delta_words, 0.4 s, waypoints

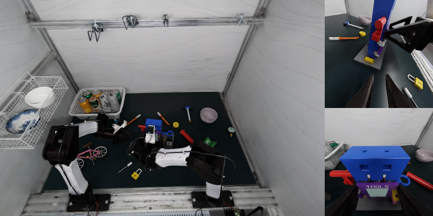R -55 739 439, 14 26 95, 99 0 -14, 80. L -197 790 448, 94 35 0, 9 -27 -96, 24. Camera 879, 0 76 65, 100 1 0

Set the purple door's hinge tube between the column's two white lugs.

R down 1 near 2 tipaway 1 open 8 L right 0 tipaway 0 open 1
